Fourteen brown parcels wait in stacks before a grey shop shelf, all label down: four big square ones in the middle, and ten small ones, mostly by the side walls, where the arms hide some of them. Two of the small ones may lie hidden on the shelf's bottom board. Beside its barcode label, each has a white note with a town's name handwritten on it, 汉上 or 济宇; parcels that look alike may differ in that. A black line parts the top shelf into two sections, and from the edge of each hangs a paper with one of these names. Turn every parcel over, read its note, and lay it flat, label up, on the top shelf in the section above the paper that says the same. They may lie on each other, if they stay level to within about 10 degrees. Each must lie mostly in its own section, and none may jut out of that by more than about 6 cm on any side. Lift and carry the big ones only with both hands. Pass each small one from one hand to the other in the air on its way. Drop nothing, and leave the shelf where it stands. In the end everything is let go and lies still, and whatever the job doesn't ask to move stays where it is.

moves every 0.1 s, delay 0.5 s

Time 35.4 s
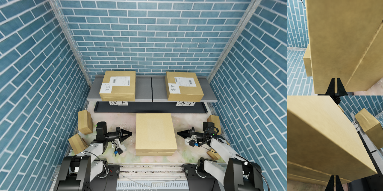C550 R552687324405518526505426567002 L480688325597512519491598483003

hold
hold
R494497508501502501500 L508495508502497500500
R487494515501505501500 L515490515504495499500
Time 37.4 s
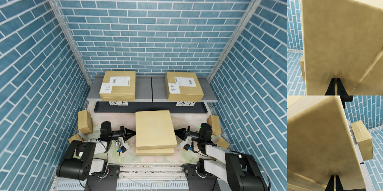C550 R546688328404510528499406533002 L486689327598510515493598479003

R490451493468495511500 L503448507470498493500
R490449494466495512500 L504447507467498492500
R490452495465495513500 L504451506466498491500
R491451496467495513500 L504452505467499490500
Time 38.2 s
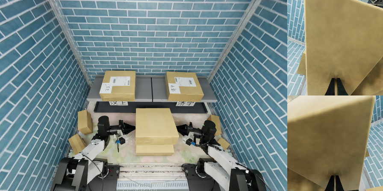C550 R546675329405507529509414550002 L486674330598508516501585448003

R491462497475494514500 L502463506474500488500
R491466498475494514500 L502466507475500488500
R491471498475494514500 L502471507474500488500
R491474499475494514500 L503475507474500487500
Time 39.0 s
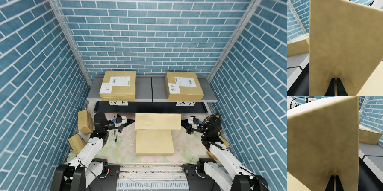C550 R546659333405500530529475592002 L486659333598500518517527405003

R491490496473494514500 L502489504473501488500
R492491496473494514500 L503492504472501488500
R492494497473495513500 L502495505472500488500
R493496497473495512500 L502497505472500489500
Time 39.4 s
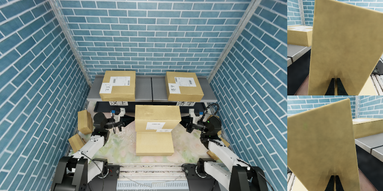C550 R546657336405496530529513595002 L486657335598496518518489402003

R493493496483496509500 L502494504481499492500
R493491495492497506500 L501490504490499494500
R493489494501497504500 L501488503499499496500
R493488493505498502500 L502488502504498497500
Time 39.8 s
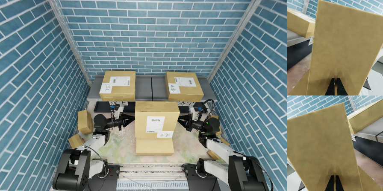C550 R546658338405493531524550583002 L486659337598493519514453413003

R493488493508498501500 L502488502507498498500
R493488493510498501500 L502488501508498499500
R493488493510498500500 L502488501509498499500
R494488493510498500500 L502488501509498499500
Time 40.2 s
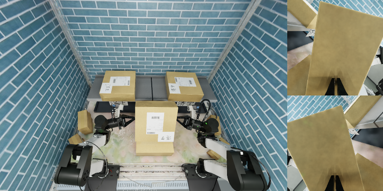C550 R546660339406493532517573566002 L486661337598493521510430429003

R493488493511498500500 L502488501509498499500
R493488493511498500500 L502488501509498499500
R493488493511498500500 L502488501509498499500
R493488493511498500500 L502488501509498499500
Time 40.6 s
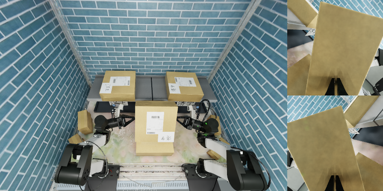C550 R546660340406493532516575564002 L486661338597493521509428431003

R493488493511498500500 L502488501509498499500
R493488493511498500500 L502488501509498499500
R494488493511498500500 L502488501509498499500
R491485488507494500500 L503487500504500499500
R489482482502490500500 L504486498499501499500
R493473482497489501500 L508478501493500498500
R498465483493488502500 L512471505489499497500
R507452488490491503500 L522456509486499495500
R516444492487494503500 L531447509482501493500
R522443498485498504500 L538443510481503492500
R525446502483500504500 L542443511480505492500
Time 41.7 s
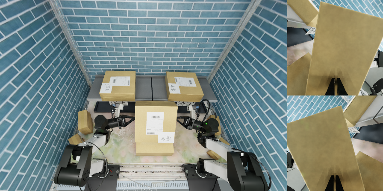C550 R546660339405493532515579560002 L486661337597493521509424435003

R527455510480503505500 L545448514479506492500
R528460516478505506500 L547452517479507492500
R529464520480507507500 L548458521479508492500
R528466523482508507500 L549461522480508492500
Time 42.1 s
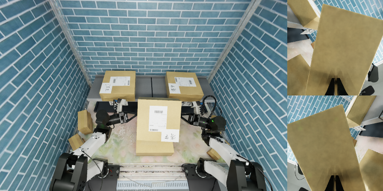C550 R551648339405493531509588547002 L491650340597493523506414450003

R527470526484509507500 L549464525481508493500
R525471528486509507500 L549466526482508493500
R522474531488510507500 L549469529484507494500
R520476534490510506500 L550474530485507495500
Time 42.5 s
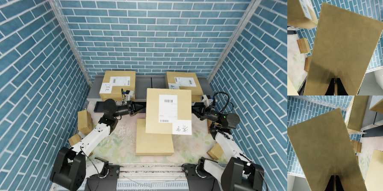C550 R564637346409495541504598522002 L503636346598492519497404473003

R517479536492510504500 L550478531487505496500
R514479538494509501500 L550480531489504497500
R510482539497509498500 L549484532492502498500
R507483541499507495500 L549487533494501499500
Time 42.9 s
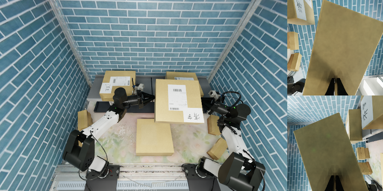C550 R577630356417496555494600498002 L516630357599492514492400499003

R502487542502505490500 L548491533497498500500
R497488544505503486500 L547494534500496501500
R490492544509499479500 L544496534503494502500
R485494543511496474500 L543497533506492503500
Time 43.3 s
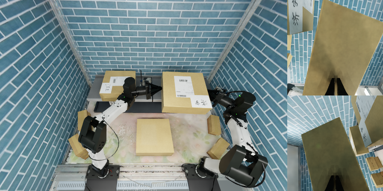C550 R589626372429500571481596481002 L528627374599493513491402519003

R479495541514489471500 L542498530509491504500
R474496539516484470500 L542498526511490504500
R470498534517480473500 L541496517514491502500
R467500530517477476500 L540495509515493500500
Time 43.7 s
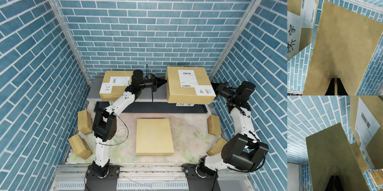C550 R598628387439509579482595476002 L536628388598497518492404526003

R465500522517478481500 L538494497515497499500
R463498516518479485500 L537490488516500497500
R461498507515482490500 L535490479515503496500
R461496503514484493500 L534492475514505496500
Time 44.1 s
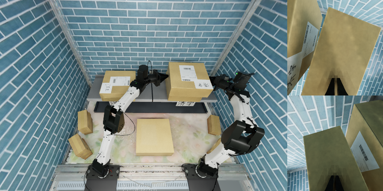C550 R603631403444521580505597477002 L541632405595503531494404526003

R460501501511485496500 L534505475511507498500
R460510500508485498500 L535510473508508499500
R460510499507486498500 L534511472506508501500
R459510498505486498500 L533516472504507502500
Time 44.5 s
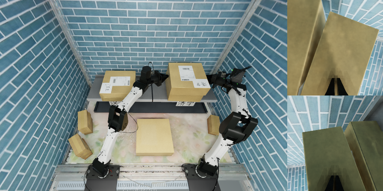C550 R606640412442528577522596482002 L543640413591506541496403524003

R464508499504489497500 L530513476503506503500
R469503501504492496500 L527511480502504503500
R481506504503497494500 L520502487504501502500
R492509506501502493500 L511500495504498502500
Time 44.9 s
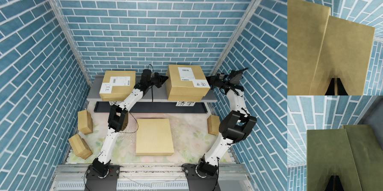C550 R606643413443528577524596483002 L544644414590504542494403522003

R500505505501502493500 L503494498505497502500
R507499503501501493500 L496487500506497501500
R514484500505501493500 L487478497506497501500
R523469500509501492500 L477466495508497500500
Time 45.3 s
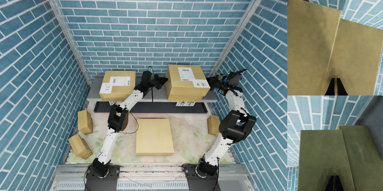C550 R606646414443528577525595483002 L544648414590506543495403523003

R520471501510501492500 L478460495510497499500
R518477502510501493500 L482451497513497497500
R512489503507501494500 L485451501515496496500
R508493504507501494500 L488459502514496497500
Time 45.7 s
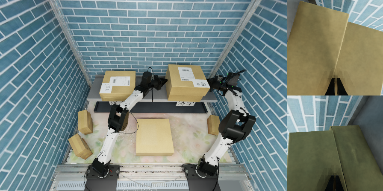C550 R606649414445533577525594477002 L544652414589510544497404527003

R508492505507501494500 L489463503513496497500
R509492506508501493500 L489462504513496497500
R508491505507501494500 L490462504513496497500
R508492505506501495500 L492468503511497497500
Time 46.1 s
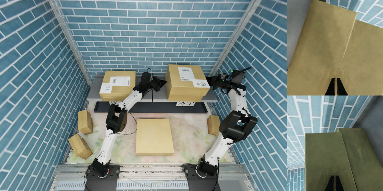C550 R609644413446532577526594479002 L542652412590513543499405530003

R506493504505501496500 L496480503507498498500
R504495504503501497500 L499493503503498499500
R502499503 L501501503
R502500502 L501503502
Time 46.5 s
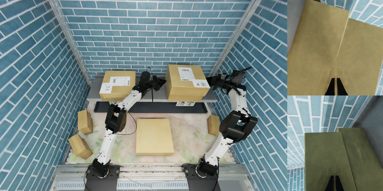C550 R609644413446532578528594481002 L540649412589511543499404527003

L501503501
L502503500
L502503500
L502503500
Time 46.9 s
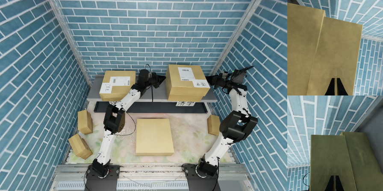C550 R611642413447530579531594485002 L539642412589505546496402518003

L501503501
L501504501
L501505501
R499502499 L501506501
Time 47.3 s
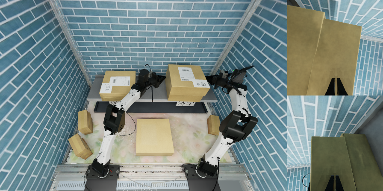C550 R611641414448530580532594485002 L538642412588505547496402518003

R499502499 L500506501
R502501493506500492500 L500509490507505508500
R506501487512500483500 L499512479515509515500
R507506469517500475500 L495515463523513522500
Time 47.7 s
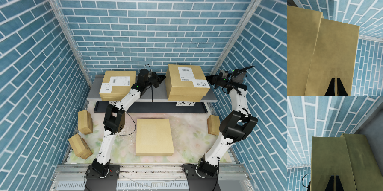C550 R611641414448530580532594486002 L538641412588504547495402518003

R507499452521500469500 L490512449528516525500
R502494435527497463500 L485501437535519526500
R498492427531494459500 L482494431540521525500
R491504424531489459500 L479500430542523524500
R485516425529485460500 L476511432541523524500
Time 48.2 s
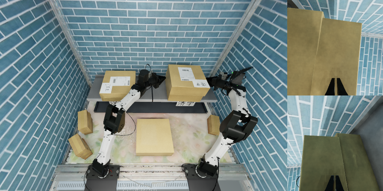C550 R612647412449533580538592486002 L538644411589507545503401511003

R474526430526479463500 L473524435540524524500
R464531434524474466500 L470532437539524523500
R457530443523470469500 L466536440539525521500
R453531448521469472500 L464537442538525520500
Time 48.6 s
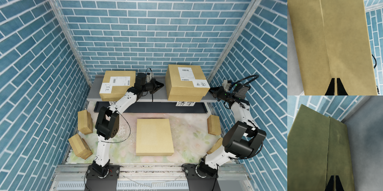C550 R613652391458534584563578501002 L533647394592518534527406479003

R451532453519469475500 L462536445537526518500
R450534454518469477500 L461537446536526517500
R448534456517469478500 L460538448534526516500
R447534457515468479500 L460539449533526515500
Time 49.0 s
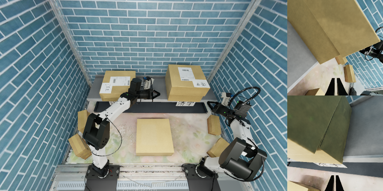C550 R607662369455531584583549526002 L525653376593528524537430439003

R444535457514466479500 L460539452532525514500
R445535456514465479500 L461540453531525513500
R447538455513464480500 L462541454530525513500
R450540456511463479500 L464541455529526512500
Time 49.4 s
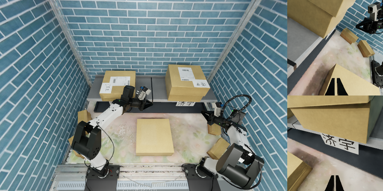C550 R596672357442533575582518555002 L512663363591538518532464412003

R454540458510463479500 L466541458530526512500
R458542460509463479500 L468542459532526512500
R462541463507463479500 L471545460533527513500
R464540466506464480500 L474548461533526514500
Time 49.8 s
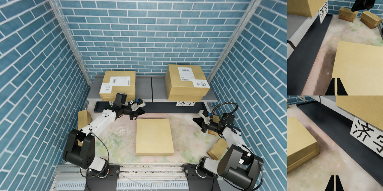C550 R581682347429539559560490580002 L499673353587547515516501401003

R468535474504468483500 L482550463528525513500
R471529481504472485500 L488551463524523512500
R476522485501480491500 L496543465514518508500
R479515486498487495500 L500536465506513505500
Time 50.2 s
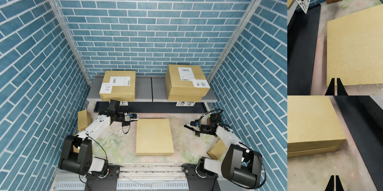C550 R567692338421550535520466592002 L487685345583554514493535407003

R487509488496494498500 L501521474501508502500
R493506489495498500500 L502512479498506501500
R497504490494500500500 L501507484496504500500
R498504490494501500500 L501507484495503500500
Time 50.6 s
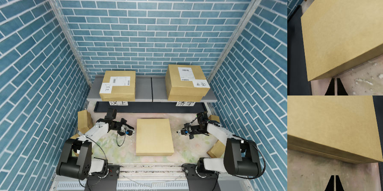C550 R556702332423562511481460589002 L481699337579560513468558425003

R498504489493501500500 L501507483494502499500
R498503488493501501500 L501507483493502499500
R498503489493500501500 L501507484493501499500
R499503489494500501500 L502504487494501499500
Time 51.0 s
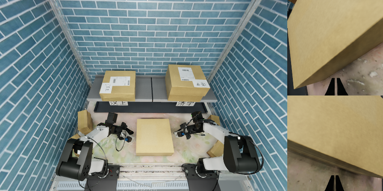C550 R552704331424565507471458586002 L481704333577562512461562432003

R499503490495500501500 L502502491495501499500
R499502492496500501500 L501500494497500499500
R499501495 L501499497
R499499498 L501499498
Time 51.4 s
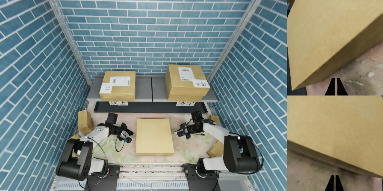C550 R552704331424565507472458586002 L480705332577563511460562433003

hold
hold
hold
hold
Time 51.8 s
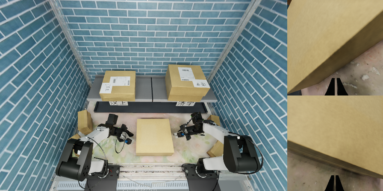C550 R552706329424565504472463588002 L480706329577563509459560431003

hold
R492502504501501501500 L508501505501499498500
R484505507502503502500 L516503509502499497500
R480505504502500504500 L520503506502501495500
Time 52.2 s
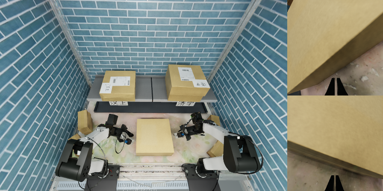C550 R552706328424565503472463589002 L481706329577563508459559431003

R481501503503499506500 L520502504502503495500
R483490510509496510500 L518493506507505492500
R481482513514493514500 L519483508512508488500
R481480516525490519500 L516481511521511483500
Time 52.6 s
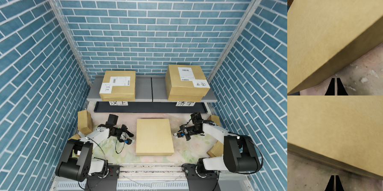C550 R551706328424565502472464589002 L482706329578562508460559430003

R482478517535487525500 L514479513528513479500
R483477516540487527500 L512479513532513476500
R485476516542487527500 L510479514535512477500
R486476515542488524500 L509479513535510479500
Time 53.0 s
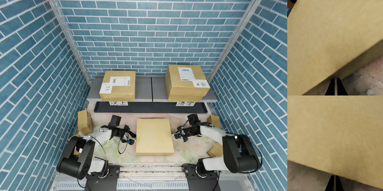C550 R547708327423563502472463589002 L486707329580560507461560431003

R486476513542489522500 L508479512534509481500
R487476511540490519500 L507481510531508484500
R488477508537491516500 L506482508529507486500
R489476507533492513500 L506482507526506489500
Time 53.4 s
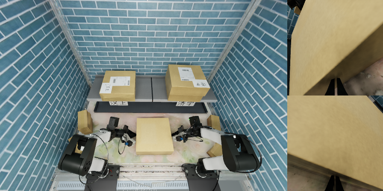C550 R546709329416553511475443578002 L486708331586549513466574442003

R490476505532493511500 L507482505525506490500
R490484499523493510500 L506490500517505492500
R490492492514493510500 L506498495509506492500
R490487488501493509500 L506493492498505493500
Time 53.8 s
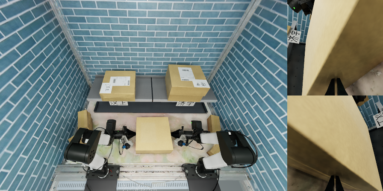C550 R545709332409534522483418555002 L485708333593532520478590462003

R490482485489494508500 L506487489488504494500
R490465486477496510500 L506471490476502492500
R490451489469498513500 L506456492468500490500
R491441492466499515500 L506447495464499487500
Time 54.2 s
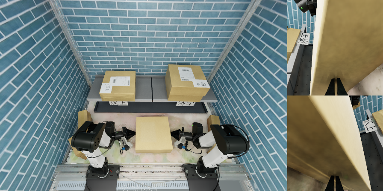C550 R545709333407525527488410542002 L485708334594524523483595472003

R491438495464500516500 L507445496462500486500
R491439495463499518500 L507448496460501484500
R491439495464499519500 L506448497460501484500
R491438496466498519500 L506447497462502483500
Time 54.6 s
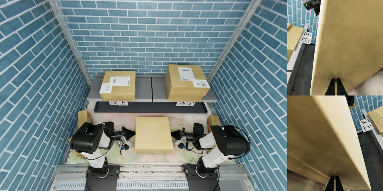C550 R545703331406522527496416554002 L485701333595521523490591459003

R492435497469497519500 L506444498465503483500
R492436498472497520500 L505447499467503483500
R493439496473496520500 L505450499468504483500
R493444495473496520500 L505456499468504483500
